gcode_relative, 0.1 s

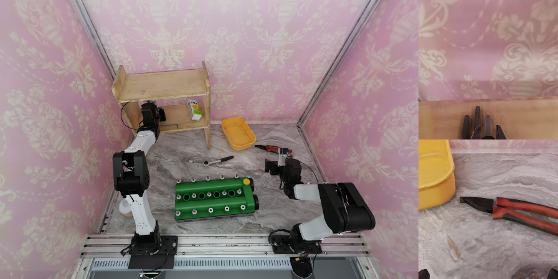R 380 -289 89, 90 3 -44, 2 -100 -2, 95. L 608 354 256, 96 13 -26, 14 -99 0, 13. Camera -122 66 885, 63 0 -77, 0 -100 0

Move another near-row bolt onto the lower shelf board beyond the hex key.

T2 G91 G1 X-7.0 Y-1.0 Z7.7 A0.1 B-0.9 C0.1 S30.0
